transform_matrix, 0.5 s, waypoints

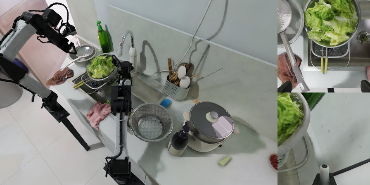R 533 164 102, 66 72 -21, 62 -36 69, 11. L 270 350 295, 44 0 -90, 0 -100 0, 94. Camera -53 -462 812, 48 41 -77, 64 -77 -1
right matrix: -0.423 0.623 0.658 0.533 0.587 -0.364 0.723 0.164 0.690 0.692 -0.212 0.102; gripper: 0.011
left matrix: 0.897 -0.004 0.443 0.270 -0.004 -1.000 -0.002 0.350 0.443 0.000 -0.897 0.295; gripper: 0.094

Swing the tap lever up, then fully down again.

right matrix: -0.600 0.504 0.621 0.529 0.648 -0.149 0.747 0.176 0.470 0.851 -0.237 0.080; gripper: 0.006
left matrix: 0.910 0.047 0.411 0.272 0.047 -0.999 0.011 0.362 0.411 0.009 -0.912 0.285; gripper: 0.088
